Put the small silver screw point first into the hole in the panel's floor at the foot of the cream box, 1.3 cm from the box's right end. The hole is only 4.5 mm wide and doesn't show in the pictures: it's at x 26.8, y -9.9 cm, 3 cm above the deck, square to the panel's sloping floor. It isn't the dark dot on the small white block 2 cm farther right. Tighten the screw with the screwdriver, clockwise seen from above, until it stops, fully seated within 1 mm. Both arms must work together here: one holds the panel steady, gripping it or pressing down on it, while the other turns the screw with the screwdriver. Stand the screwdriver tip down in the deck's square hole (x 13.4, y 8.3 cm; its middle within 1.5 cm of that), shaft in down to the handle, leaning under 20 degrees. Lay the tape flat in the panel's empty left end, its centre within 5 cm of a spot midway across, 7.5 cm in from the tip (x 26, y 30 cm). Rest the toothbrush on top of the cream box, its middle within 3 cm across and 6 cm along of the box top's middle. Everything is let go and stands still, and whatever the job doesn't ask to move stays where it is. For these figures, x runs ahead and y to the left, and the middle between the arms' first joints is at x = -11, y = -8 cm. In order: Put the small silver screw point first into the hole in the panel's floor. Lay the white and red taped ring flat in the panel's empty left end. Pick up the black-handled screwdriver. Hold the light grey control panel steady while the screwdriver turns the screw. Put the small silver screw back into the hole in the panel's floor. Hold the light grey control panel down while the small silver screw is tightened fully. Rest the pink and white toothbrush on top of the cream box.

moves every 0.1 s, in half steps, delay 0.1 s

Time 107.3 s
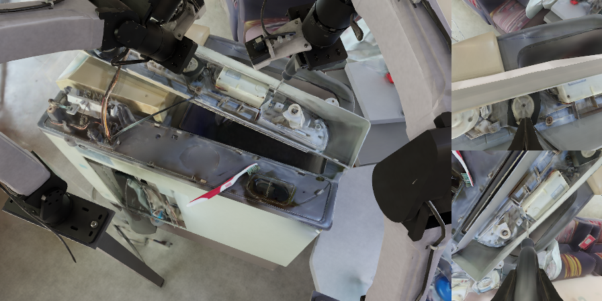C564 R531624353485596523467473591024 L479645374533583545581500441000

R506522492490500494490
R503522495490500494490
R503518495493500496490
R504514493493500496490
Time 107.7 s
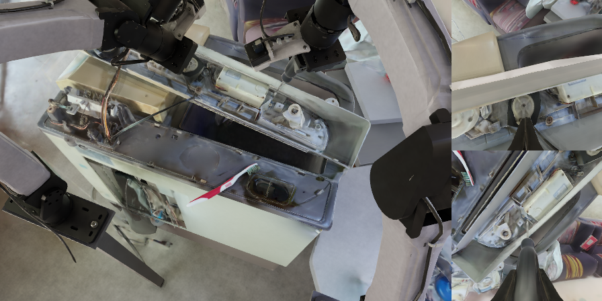C564 R531626354486597521467475591024 L479645374533583545581500441000

R506508490495500495490
R506506490495500495490
R506506490495502495490
R506506490495502495490
R506506490495502497490
